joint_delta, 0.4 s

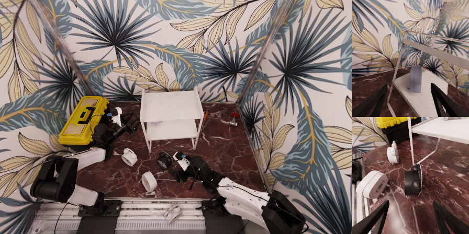R joints 46 54 13 12 -11 2, 186 -71 102, 45 74 -50, 81 -58 -13, 84. L joints -9 86 34 59 33 -22, 398 150 256, 74 -67 9, -66 -68 32, 83. Camera -104 -67 889, 62 -1 -78, 0 -100 1

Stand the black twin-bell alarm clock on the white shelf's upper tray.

R520722514712520515501 L500500500500500500501
